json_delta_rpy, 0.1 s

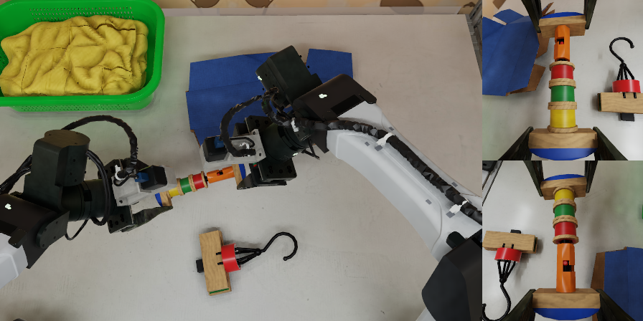R 288 -20 165, -8 58 -81, 97 24 8, 57. L 255 110 147, 31 -72 -62, -95 -25 -18, 57. Camera 14 -27 834, 40 1 -92, 0 -100 -1

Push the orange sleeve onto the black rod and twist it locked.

{"right": {"position": {"x": -0.5, "y": -0.5, "z": -0.2}, "rotation": {"roll": -0.3, "pitch": 0.1, "yaw": 0.0}, "grip": 0.17}, "left": {"grip": 0.76}}
